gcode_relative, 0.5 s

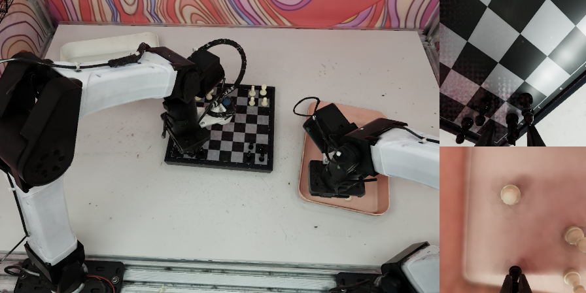R 200 -199 27, 17 -1 -99, -3 -100 0, 7. L 282 98 48, 2 -2 -100, -82 -57 0, 26. Camera -126 1 708, 53 4 -85, 5 -100 -1

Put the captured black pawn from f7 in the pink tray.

T1 G91 G1 X-0.5 Y-0.3 Z-0.4 A0.0 B0.0 C0.0 S19.8
T2 G91 G1 X0.4 Y-1.0 Z0.0 A-0.2 B-0.3 C0.0 S0.0
